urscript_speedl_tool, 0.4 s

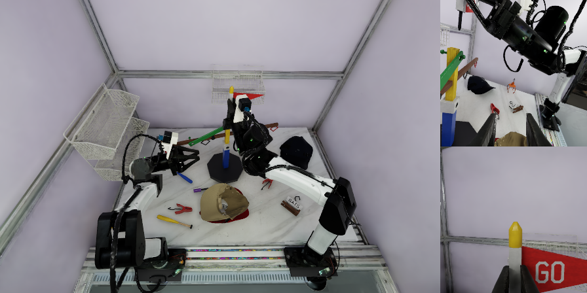R 47 413 546, -25 -34 91, 96 3 27, 13. L -83 544 404, 98 -10 18, 15 -28 -95, 33. Camera 885, 1 77 64, 100 -1 0

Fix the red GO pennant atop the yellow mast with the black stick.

speedl(in_tool([-0.022, -0.001, -0.007, 0.02, 0.06, 0.01]), a=5) # right
rq_move(234) # right
speedl(in_tool([0.000, 0.000, 0.000, 0.00, 0.00, 0.00]), a=5) # left
rq_move(162) # left
